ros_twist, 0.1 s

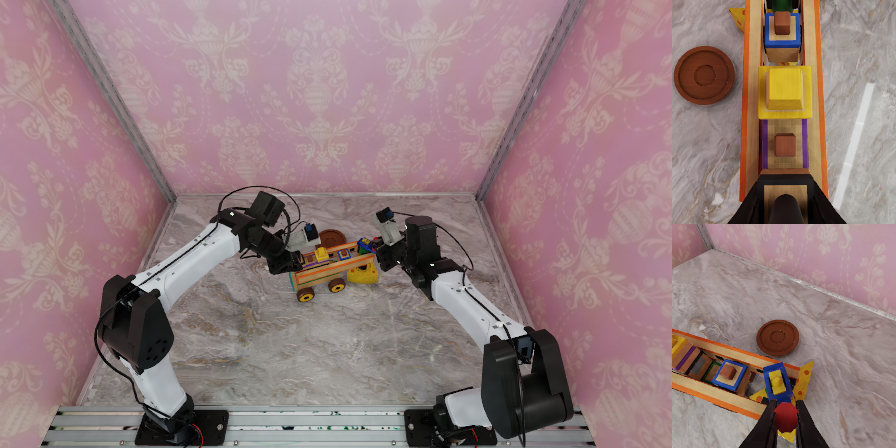R 395 -156 185, 70 49 -52, 57 -82 -1, 14. L 351 55 158, 16 -47 -87, -95 -32 0, 31. Camera -114 -57 872, 64 1 -77, 0 -100 -1

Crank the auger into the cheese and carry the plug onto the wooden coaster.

right_twist: {linear: {x: 0.000, y: 0.000, z: 0.000}, angular: {x: 0.05, y: 0.04, z: 0.02}}
right_gripper: {position: 0.000}
left_twist: {linear: {x: 0.005, y: 0.002, z: 0.000}, angular: {x: 0.00, y: 0.00, z: 0.00}}
left_gripper: {position: 0.025}
